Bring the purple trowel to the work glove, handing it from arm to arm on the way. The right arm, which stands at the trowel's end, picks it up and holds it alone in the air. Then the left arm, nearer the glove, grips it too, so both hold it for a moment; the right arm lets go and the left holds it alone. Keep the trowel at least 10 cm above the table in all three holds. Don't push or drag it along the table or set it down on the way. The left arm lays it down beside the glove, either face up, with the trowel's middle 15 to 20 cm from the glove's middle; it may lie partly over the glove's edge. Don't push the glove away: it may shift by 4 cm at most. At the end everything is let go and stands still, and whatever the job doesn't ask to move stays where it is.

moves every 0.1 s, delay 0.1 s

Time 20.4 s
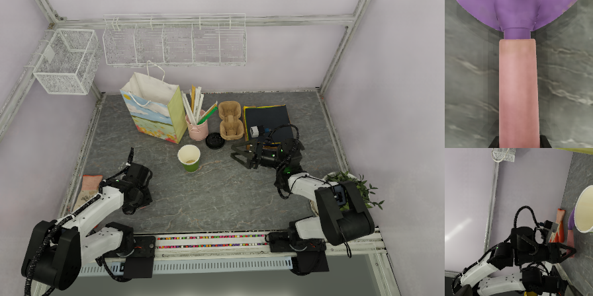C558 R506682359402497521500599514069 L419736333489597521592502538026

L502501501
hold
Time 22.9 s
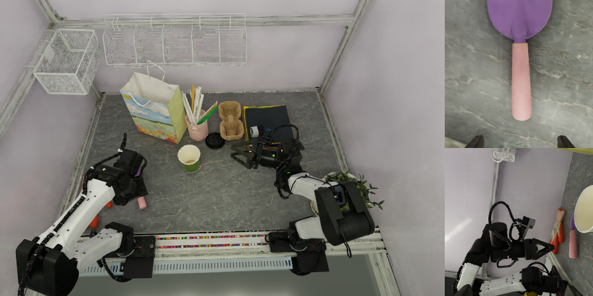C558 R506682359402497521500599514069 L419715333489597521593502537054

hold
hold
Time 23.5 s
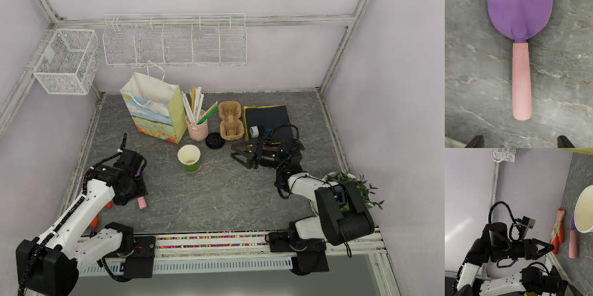C558 R506682359402497521500599514069 L419715333489597521593502537054

hold
hold
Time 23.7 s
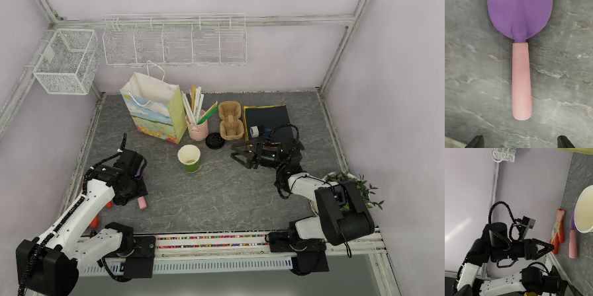C558 R506682359402497521500599514069 L419715333489597520593502537054

hold
hold
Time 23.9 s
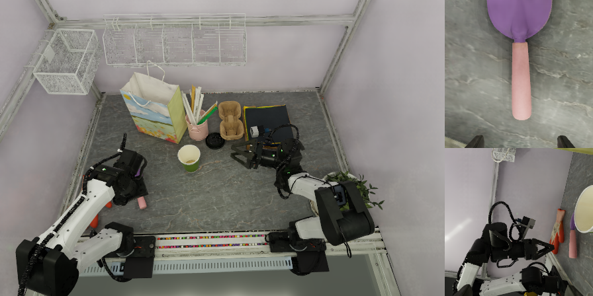C558 R506682359402497521500599514069 L419715333490597520593502537054

hold
hold
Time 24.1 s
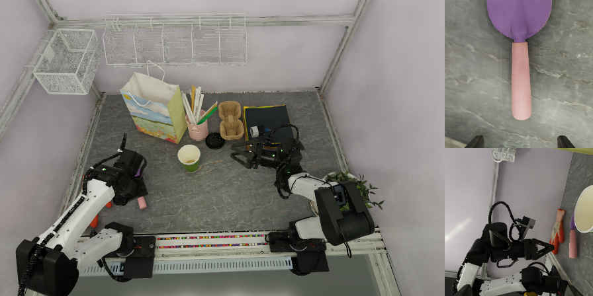C558 R506682359402497521500599514069 L419715333490597520593502537054

done
